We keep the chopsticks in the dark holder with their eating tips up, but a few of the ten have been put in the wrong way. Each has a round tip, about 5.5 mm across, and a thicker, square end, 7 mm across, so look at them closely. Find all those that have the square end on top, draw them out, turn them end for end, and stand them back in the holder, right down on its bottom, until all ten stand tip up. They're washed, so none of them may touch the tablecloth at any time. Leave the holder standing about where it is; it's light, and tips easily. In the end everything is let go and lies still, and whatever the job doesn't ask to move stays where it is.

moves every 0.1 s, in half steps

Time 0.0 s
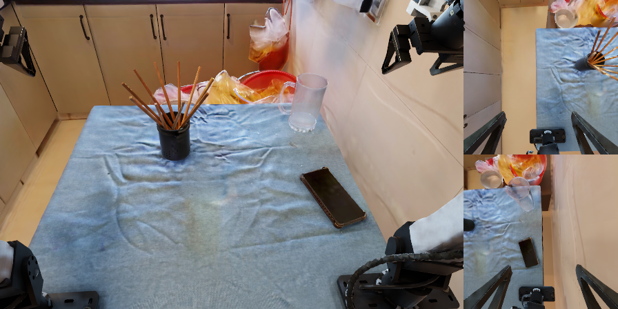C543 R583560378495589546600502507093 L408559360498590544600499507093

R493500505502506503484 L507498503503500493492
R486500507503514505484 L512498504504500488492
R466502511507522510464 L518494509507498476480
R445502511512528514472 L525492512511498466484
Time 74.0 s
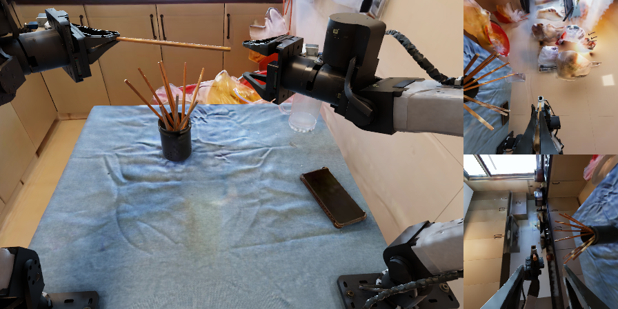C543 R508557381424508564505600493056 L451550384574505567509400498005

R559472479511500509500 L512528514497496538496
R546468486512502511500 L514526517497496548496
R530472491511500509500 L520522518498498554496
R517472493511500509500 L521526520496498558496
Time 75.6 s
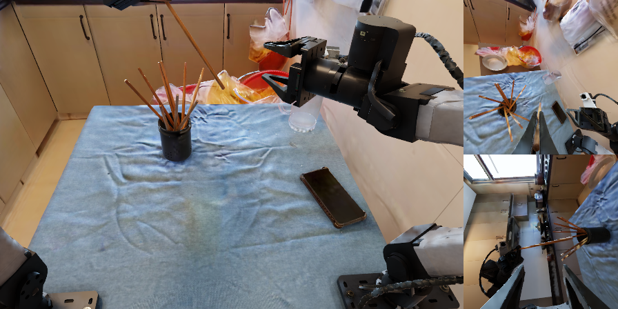C543 R516557379424508565505600493056 L474537390550555567585455474005

R504470495513500508500 L502562506491500572496
R503472498511500509500 L499564506491500572496
R502474499510500508500 L499570506494502572496
R502476499510500508500 L497572507494502572496
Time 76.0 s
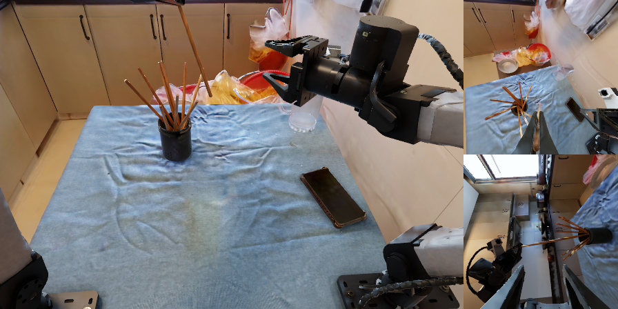C543 R516556379424506565504600495056 L479539391536564567593480469005

R502478499509500506500 L496576508492504571496
R502478499509500506500 L495574511494502565496
R502478499509500506500 L488568508494500555496
R502478499509500506500 L485564503493500546496
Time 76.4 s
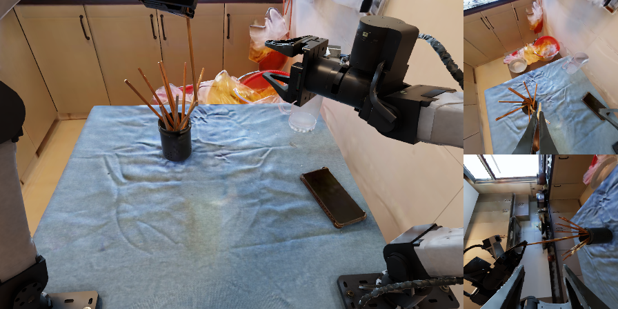C543 R516556379424506565504600495056 L482544392524570567594501466005

R502478499509500506500 L483556504493500539496
R502480499509500506500 L486554505492500534496
R500484500506500505500 L492558506491500533496
R500492500 L492552503490500528496
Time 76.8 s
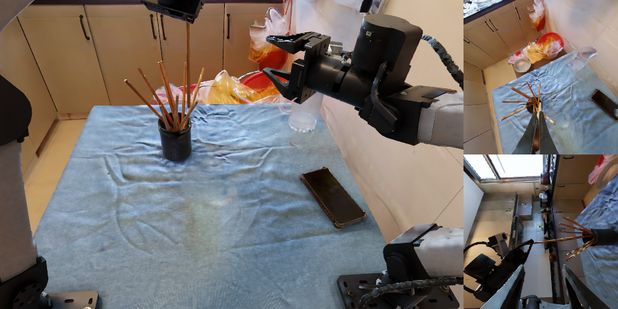C543 R516554379424502565501600499056 L482546393519571567593509464005

R500496500 L493552500491500526496
L492550498490500524496
L493552497489498522496
L493552500489498522496
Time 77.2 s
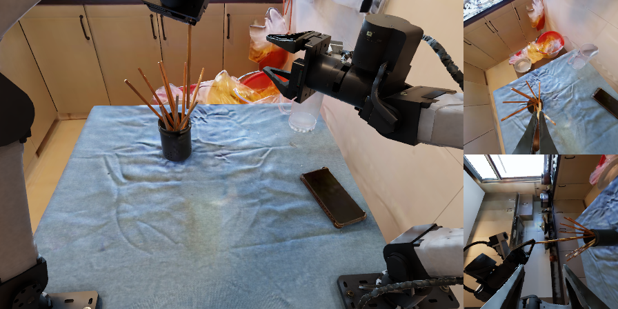C543 R516553379424501565501600499056 L483547393518572568592512463005

L490552500487498521496
L488550501487498521496
L487548499489496520496
L487546499489496520496
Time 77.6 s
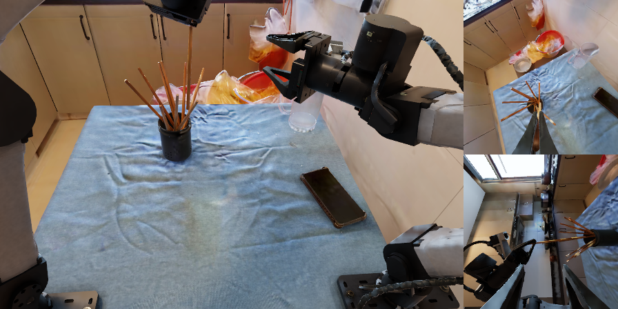C543 R516553378424501565501600499056 L483548393518572567592512463005

L487546499489496520496
L487546499488496518496
L487546499488498518496
L487546499488498518496
L487546499488498518496
L488546501488498518496
L488546501488496518496
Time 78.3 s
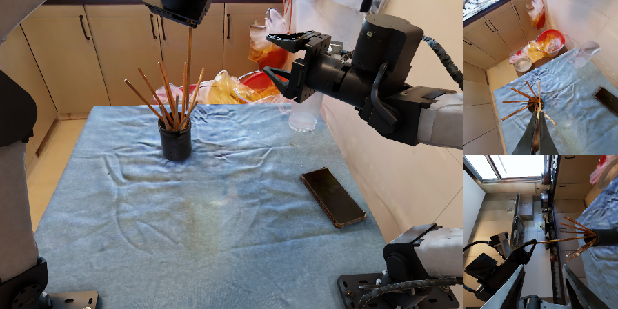C543 R516553378424501565500600499056 L483549393517573567592513463005

L488542501490496517496
L489534498493496515496
L489526498493498512496
L489526498493498512496
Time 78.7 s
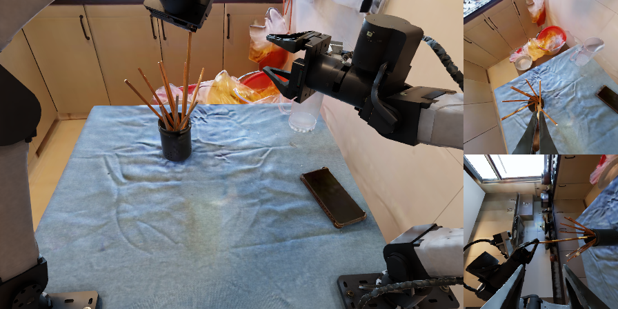C543 R516553378424501565500600499056 L483550393515574566592515463005

L491526497493498512496
L491526497493498512496
L491526497493498512496
L491526497493498512496
L491526497493498512496
L492524498495498511496
L494522499494498509496
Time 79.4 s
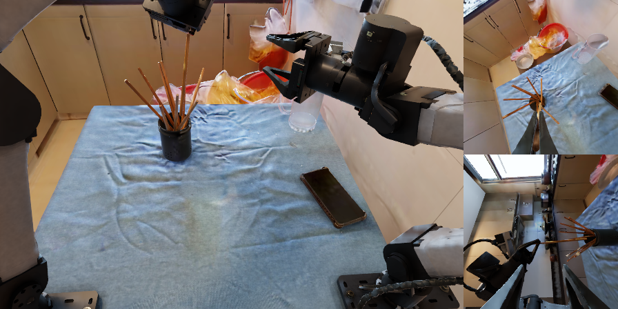C543 R516553378424501565500600499056 L482552393512575565591517463005

L497516499496500505496
L498510501
L500504500
hold
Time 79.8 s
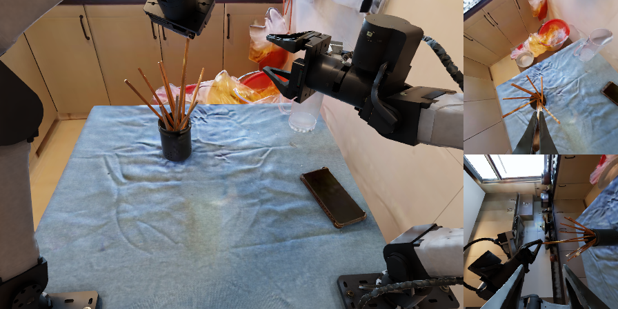C543 R516553378424501565500600499056 L482553392511576564591518463005

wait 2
L495484506505500494496
L488468511511500488496
L489480515513500487496
L490486514514502485496
L492496513514502485496
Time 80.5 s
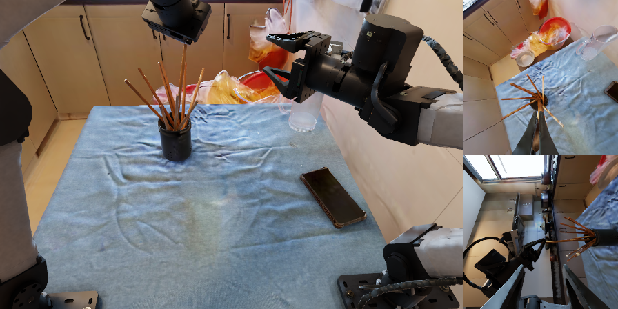C543 R516553378424501565500600499056 L480557393511576564591518463005

L497500514514502485496
L499508516514502485496
L499514516513502487496
L496516515513502487496
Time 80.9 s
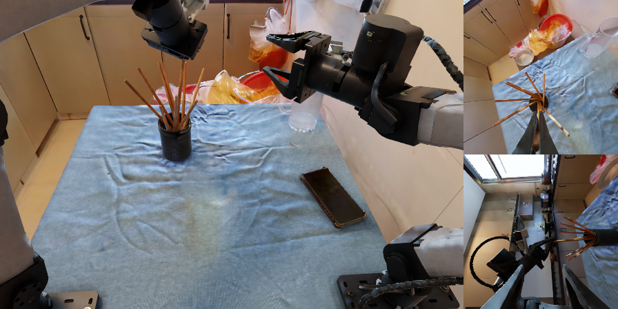C543 R516553378424501565500600499056 L478565394511576564591518463005

L496516512513502487496
L494520509511502488496
L496522508509502489496
L494518509509502489496
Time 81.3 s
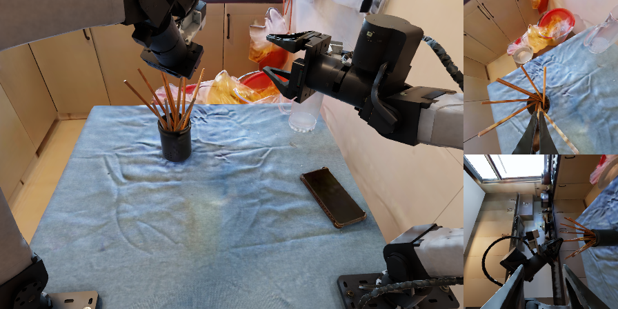C543 R516553378424501565500600499056 L476575394511576564591517463005

L495508511510502490496
L498492511512502489496
L500482507510502490496
L498480504508500490496
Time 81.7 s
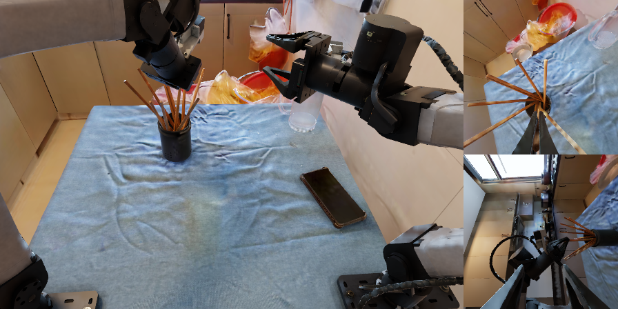C543 R516553378424501565500600499056 L475581395511576563591518463005

L497478502508500490496
L498482501505500494496
L503484501505500494496
L506486501504502495496
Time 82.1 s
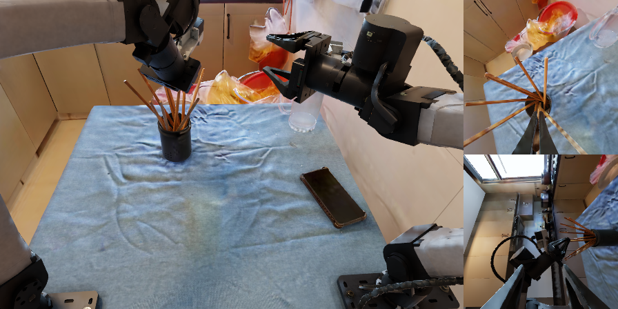C543 R516553378424501565500600499056 L475582394511577563591518463005

L508492502503500498496
L508496502502500499496
L504496502
L504496502
L502496503
L502496503
L502496503
L502496503
L502496503
L502496503
L502496503
L502496503
L502494503
L502494503
L502494503
L502494503
L502494503
L502492503
L502492503
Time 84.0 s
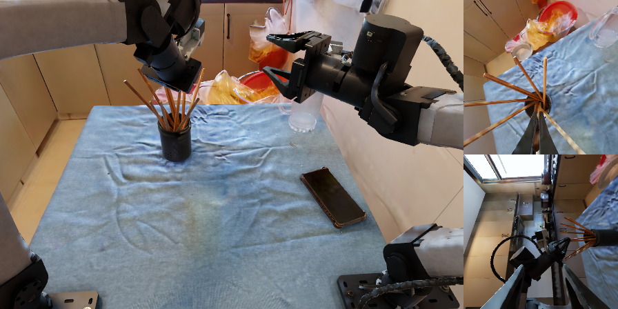C543 R516553378424501565500600499056 L475582394511577563591518463005

L501494502
hold
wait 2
L500498500500500500516
L500498500500500500516
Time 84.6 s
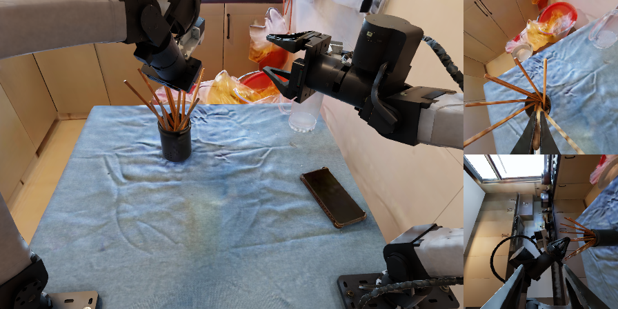C543 R516553378424501565500600499056 L476581395511577563591518463013

L501498502500500500512
hold
hold
hold
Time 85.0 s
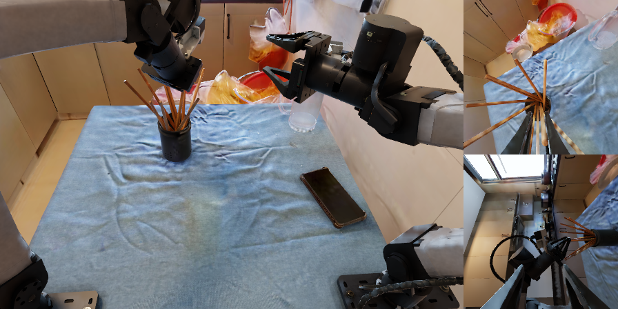C543 R516553378424501565500600499056 L476581395511576564591518463019

L501490497499498498500
L501480494498496497500
L492452488500494490500
L482436484499494484500
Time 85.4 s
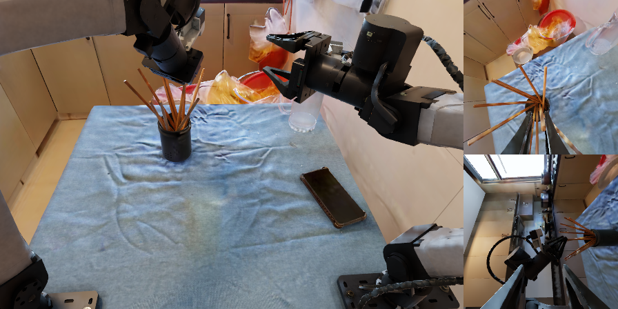C543 R516553378424501565500600499056 L477577396512575565592516465019

L471448479497492478506
L468454474495492472506
L456468474495488465506
L453484477493486458500
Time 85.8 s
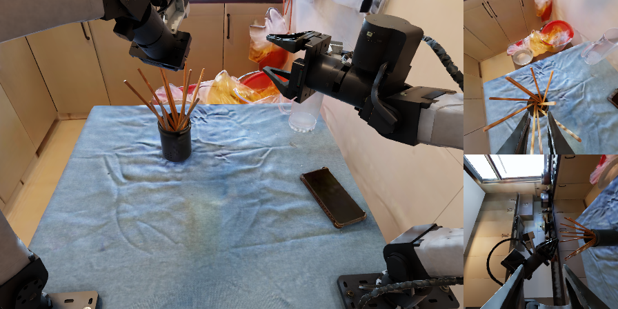C543 R516553378424501565500600499056 L472570394517573566596504471026

L448504480490484456500
L449508486493484454500
L449506489494484453500
L450502488496484452500
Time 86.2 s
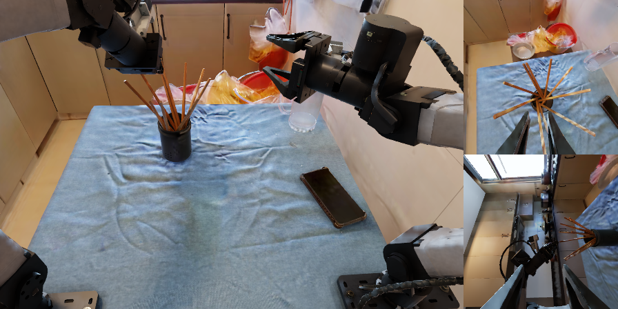C543 R516553378424501565500600499056 L461573393522573565598485484027

L452496489498484451500
L452494489499484450500
L454498490500484454500
L460498488499486460500
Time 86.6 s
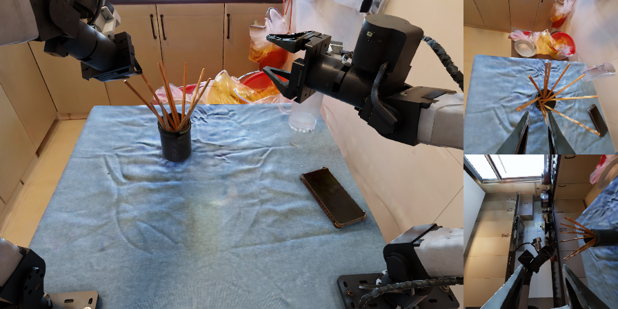C543 R516553378424501565500600499056 L450575393528569567593465498027

L473496489501492466500
L480494489502494472500
L483494490503496476500
L485492489502498482500
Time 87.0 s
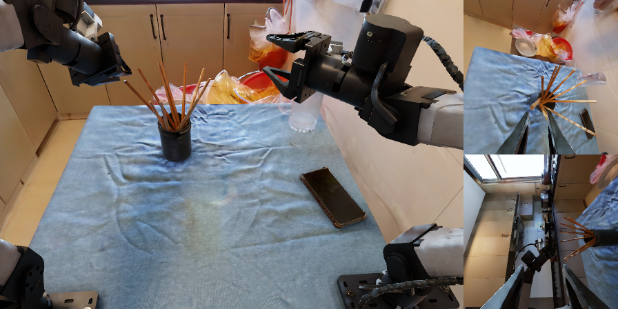C543 R516553378424501565500600499056 L445575393531567568589454505027

L488492489503498483500
L491494487503500486500
L491496487502500489500
L489496488502500492500
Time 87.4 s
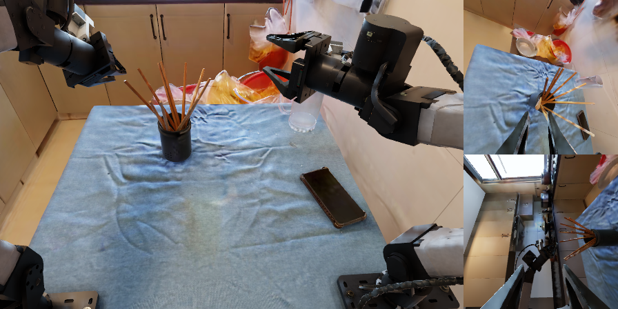C543 R516553378424501565500600499056 L443575393532565569586450508027

L488498486503500493500
L493500486503500493500
L497498485
L501494487504504495500
